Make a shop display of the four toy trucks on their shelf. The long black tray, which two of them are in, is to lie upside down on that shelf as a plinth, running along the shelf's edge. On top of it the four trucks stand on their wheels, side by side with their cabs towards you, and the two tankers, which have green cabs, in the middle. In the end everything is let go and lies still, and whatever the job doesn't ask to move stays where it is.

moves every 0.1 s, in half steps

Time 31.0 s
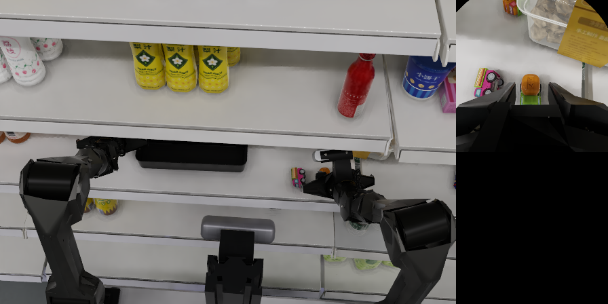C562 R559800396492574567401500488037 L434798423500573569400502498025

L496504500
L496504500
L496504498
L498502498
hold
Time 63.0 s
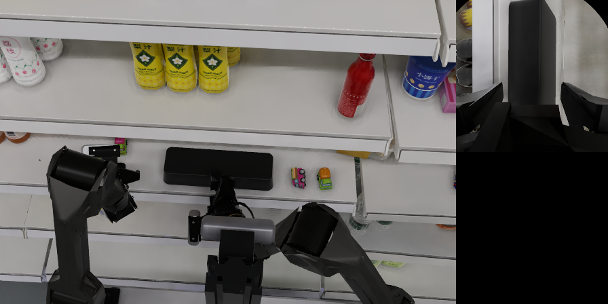C562 R493802390470544585497588453066 L422806407463560571407469479049

L487504535510496495500
L492492523510496495500
L495484518510494495500
L497482514508494497500
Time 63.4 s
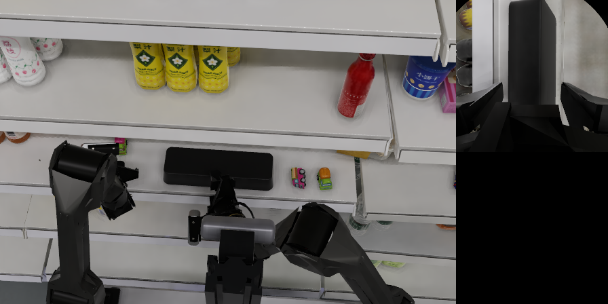C562 R493802390470544585497588453066 L421808409464560572407469479049

L497482512508494497500
L497482510508494497500
L495482510508494497500
L495484510508494497495
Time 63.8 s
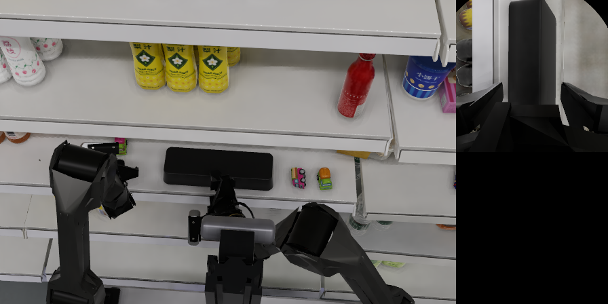C562 R493802390470544585497588453066 L421807410464559572407470478049

L497486508506496498495
L498488506504498498491
L500490502504498498491
L500496502502500498491
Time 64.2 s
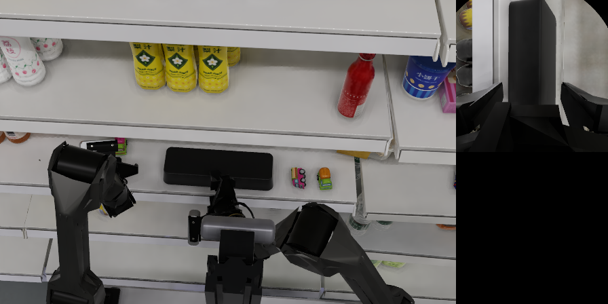C562 R493802390470544585497588453066 L420806411463558573407471476038

L500500500500500498491
L502500500500500500491
L502500500500502500491
L502500500500502500491
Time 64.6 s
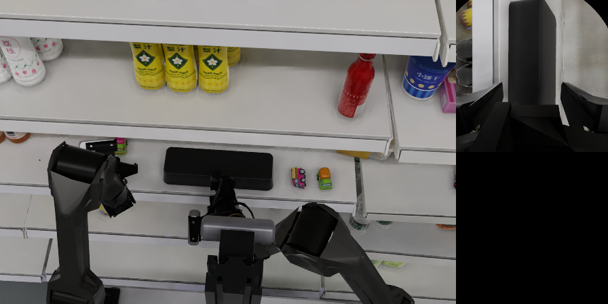C562 R493802390470544585497588453066 L420806411463558573407471475033

L500500500500500500495
L502500500500500500495
L505482494500500500495
L507466487500502500505
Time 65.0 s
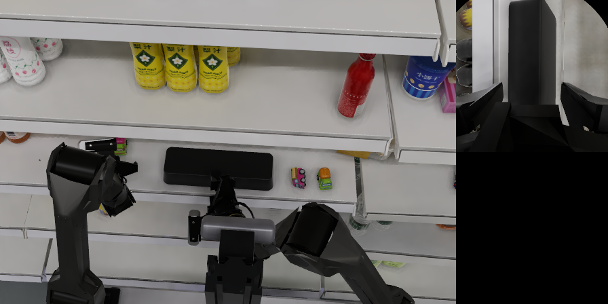C562 R493802390470544585497588453066 L420803411463557574407473474033

L512460475
L517468461494502502500
L535482465497506484500
L548492476501510466500
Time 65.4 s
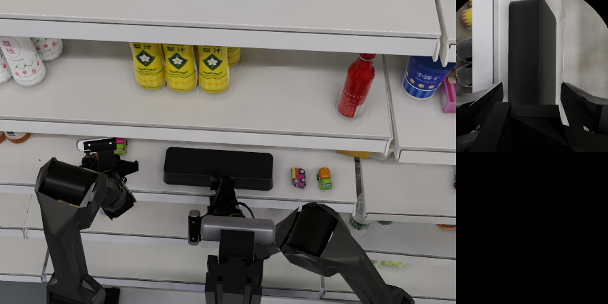C562 R493802390470544585497588453066 L423796407466556575406477474033

L571494484507514443500
L591492487512516429500
L597486486512516423500
L595484486508516421500
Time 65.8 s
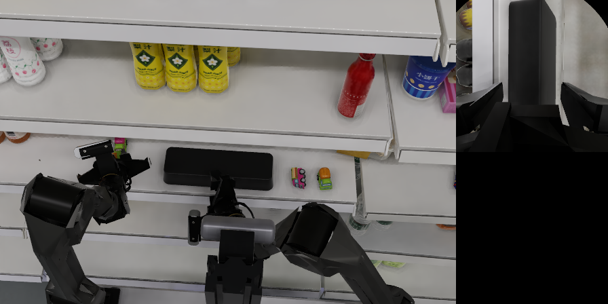C562 R493802390470544585497588453066 L436792406493557582403516480033

L595480486504516423500
L597478486502516424500
L603476486498518422500
L609474485496520422500
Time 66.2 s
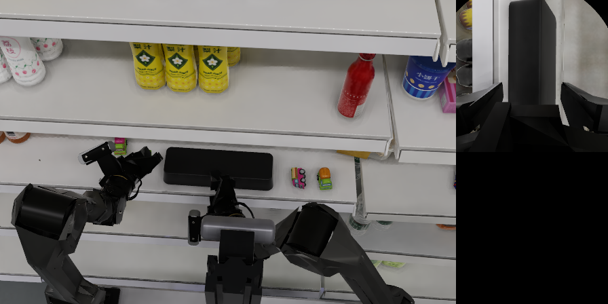C562 R493802390470544585497588453066 L452788405523551583419557488033

L609478487494522426500
L605482489493524432500
L592498493490520445500
L580508498488518457500
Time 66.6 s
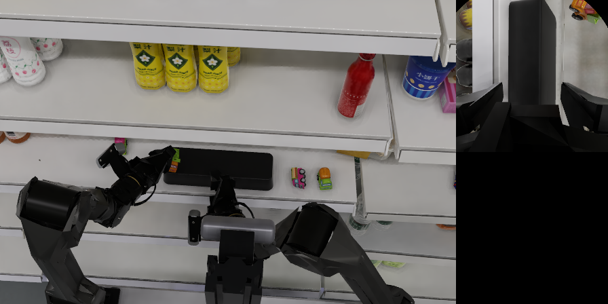C562 R493802390470544585497588453066 L467786403548541577443582491033

L550508502494512474500
L528504504497506488500
L512502503
L508502505
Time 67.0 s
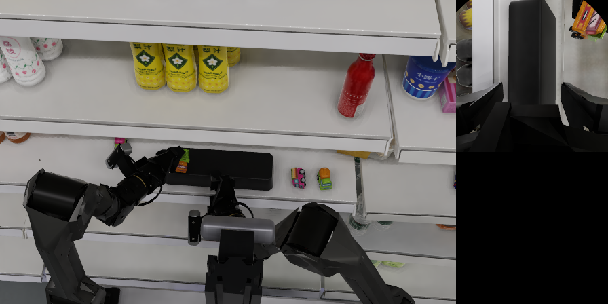C562 R493802390470544585497588453066 L472786403554539575450586491033

L506504505
L504504506
L502504504
hold
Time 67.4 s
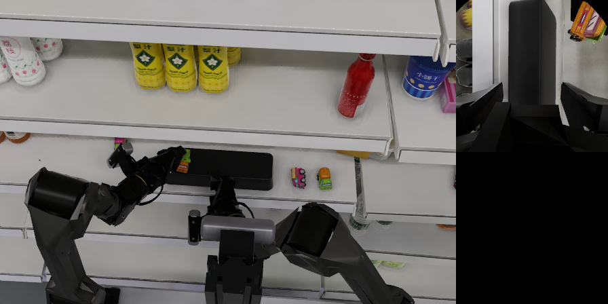C562 R493802390470544585497588453066 L472787403554539574450586491033

hold
hold
hold
hold
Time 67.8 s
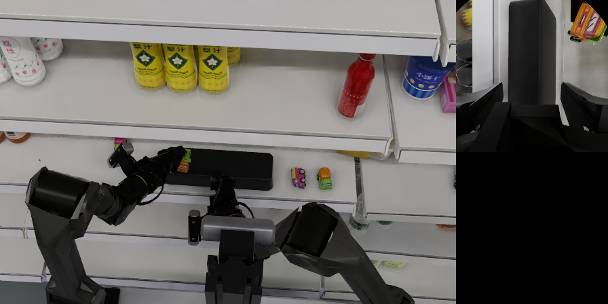C562 R493802390470544585497588453066 L473787403554539574450586491033

hold
L501514512
L502528526
L501536536
